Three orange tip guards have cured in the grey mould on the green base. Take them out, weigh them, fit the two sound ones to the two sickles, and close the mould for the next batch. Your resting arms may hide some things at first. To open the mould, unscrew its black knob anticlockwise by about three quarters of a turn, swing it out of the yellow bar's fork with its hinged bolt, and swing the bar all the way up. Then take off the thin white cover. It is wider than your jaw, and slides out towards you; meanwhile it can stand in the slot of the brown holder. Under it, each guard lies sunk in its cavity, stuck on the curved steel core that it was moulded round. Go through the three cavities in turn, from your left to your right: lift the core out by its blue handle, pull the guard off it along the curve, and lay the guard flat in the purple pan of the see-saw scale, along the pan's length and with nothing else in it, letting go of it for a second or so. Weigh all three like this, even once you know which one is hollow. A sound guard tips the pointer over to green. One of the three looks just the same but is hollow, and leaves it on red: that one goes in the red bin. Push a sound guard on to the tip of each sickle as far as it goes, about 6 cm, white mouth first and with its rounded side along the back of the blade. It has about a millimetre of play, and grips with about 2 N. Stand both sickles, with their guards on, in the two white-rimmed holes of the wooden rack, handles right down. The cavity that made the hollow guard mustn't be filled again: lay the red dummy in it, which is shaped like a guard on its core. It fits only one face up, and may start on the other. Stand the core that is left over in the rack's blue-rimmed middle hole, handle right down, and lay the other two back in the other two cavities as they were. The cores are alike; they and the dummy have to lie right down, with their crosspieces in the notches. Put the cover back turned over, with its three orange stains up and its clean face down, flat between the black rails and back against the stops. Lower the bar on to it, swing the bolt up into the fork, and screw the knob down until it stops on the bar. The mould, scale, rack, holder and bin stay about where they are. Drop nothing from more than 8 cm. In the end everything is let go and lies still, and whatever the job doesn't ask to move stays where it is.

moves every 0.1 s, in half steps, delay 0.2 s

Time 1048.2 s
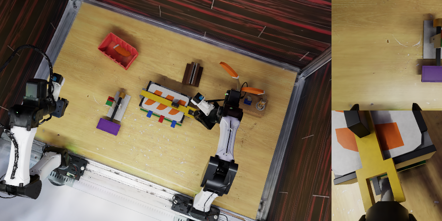C578 R528839320449584520563521575038 L394802327514591539594500465049

R483498510474510437490
R483498510474510439490
R483502510474510439490
R483502510476510438490
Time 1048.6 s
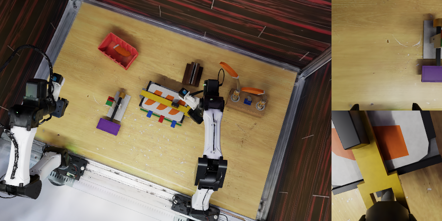C578 R524838322480598508567508574038 L394802327514591539594500465049

R492504506485510456490
R499504503493510475490
R498504505500508491490
R497504508502506495490
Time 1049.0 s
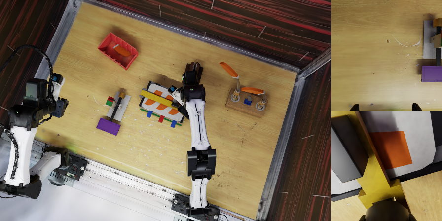C578 R521837323507600496569498573038 L394802327514591539594500465049

R497504508502504495490
R497504508
R496504506
R496504506
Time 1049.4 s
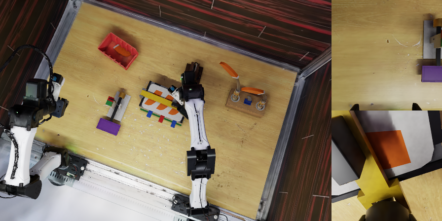C578 R521837323509599495570497571038 L394802327514591539594500465049

R497504508
R496504506
R497504503
R497504503
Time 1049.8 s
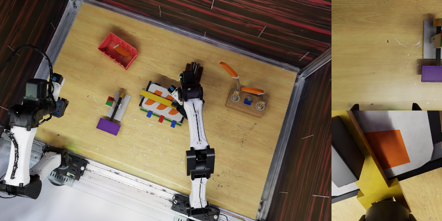C578 R521837323511599495571496571038 L394802327514591539594500465049

R497504503
R497504503
R497504503
R498502505
R497502503
R497504503504544505490
R497504503509586509490
R499504503512622512490
R500504504516642517490
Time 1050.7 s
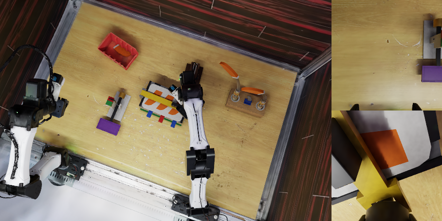C578 R521837323511599495576495564038 L394802327514591539594500465049

R499504503516654515490
R499504503516658515490
R499506503512662512490
R499506503509664509490
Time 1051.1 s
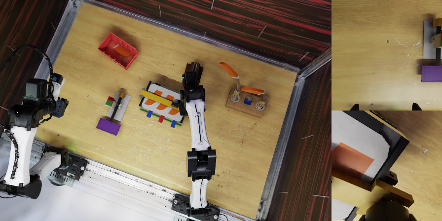C578 R521838322506600497600494507038 L394802327514591539594500465049

R499506503506664508490
R499504503506664508490
R499504503505664506490
R499504503505662506490
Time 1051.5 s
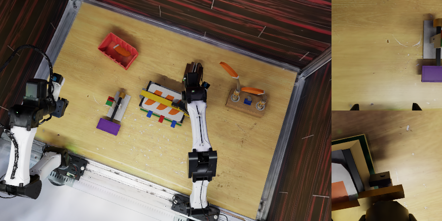C578 R521838322504600498577496436038 L394802327514591539594500465049

R499506503505662506490
R499504503504662505490
R499504503504618505518
R499504503504576505518
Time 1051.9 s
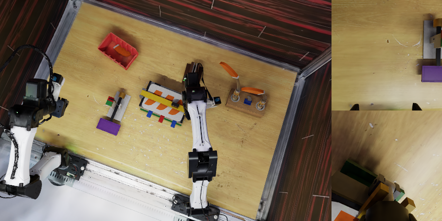C578 R521838322503600498511498401038 L394802327514591539594500465049

R502502499502538504514
R511502486496520500500
R517500484495510498500
R518500481494506496500
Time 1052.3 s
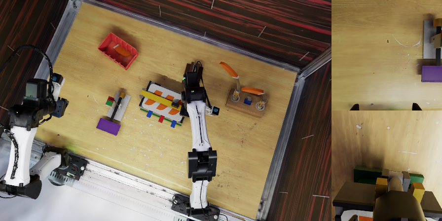C578 R519839325499600503473502404055 L394802327514591539594500465049

R518500481494458496500
R516496482494410496500
R513492485496370495500
R513492485498350495500
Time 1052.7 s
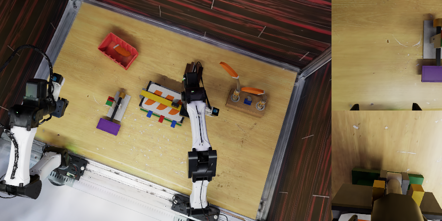C578 R519840325499600502477502403055 L394802327514591539594500465049

R513492490498340496500
R514492492500336496500
R514490496501332497500
R514490496501332497500
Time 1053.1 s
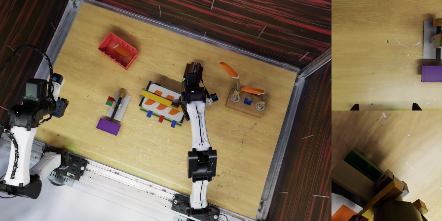C578 R519840324499600500542500409055 L394802327514591539594500465049

R513488499501330497500
R513488499501330497500
R511488499502330499500
R511488499502330499500
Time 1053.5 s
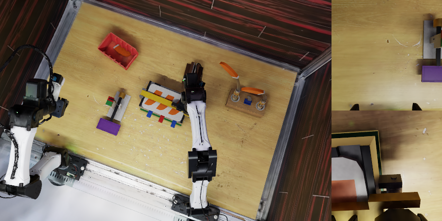C578 R519840323500600499594500465055 L394802327514591539594500465049

R510488498502330499500
R510488498502330499500
R510488498502330499500
R510488498502330499500
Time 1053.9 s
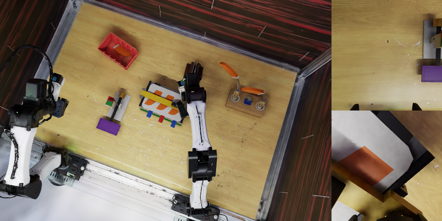C578 R519840323500600499591500542055 L394802327514591539594500465049

R510488498502376499500
R510488498500422500500
R509488496500458500500
R509488496500476500500
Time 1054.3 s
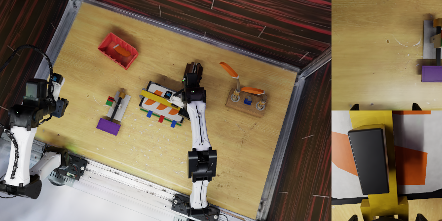C578 R520840324500600500544500590055 L394802327514591539594500465049

R509488496500486500500
R509488496500490500500
R506488495500494500500
R505488496
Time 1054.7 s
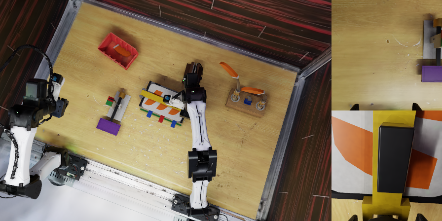C578 R520840324501600500532500595055 L394802327514591539594500465049

R503488497
R501490497
R500490500
R498490501
